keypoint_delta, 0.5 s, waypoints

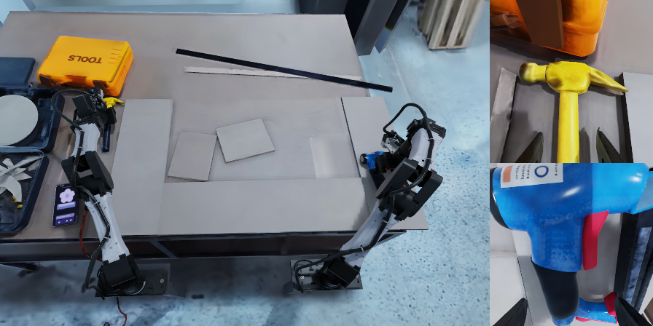R 533 914 447, -3 100 -5, 100 3 8, 77. L -567 958 740, -10 65 75, 99 1 13, 47. Camera 985, 1 89 47, 100 -1 0

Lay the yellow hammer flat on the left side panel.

R499471500501503505510498507 L499508496496501497505503498
